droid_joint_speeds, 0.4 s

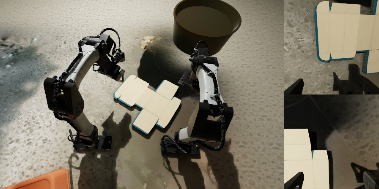R joints -8 81 72 -70 5 24, 270 -284 168, 17 -12 -98, -53 -85 1, 89. L joints -13 95 89 -76 13 17, 309 123 186, 8 -24 -97, -51 -84 17, 90. Camera -166 -41 842, 50 2 -87, 4 -100 0

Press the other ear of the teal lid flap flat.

[0.00, 0.00, 0.00, 0.00, 0.00, 0.00, 0.04, 0.00, 0.00, 0.00, 0.00, 0.00, 0.00, 0.04]
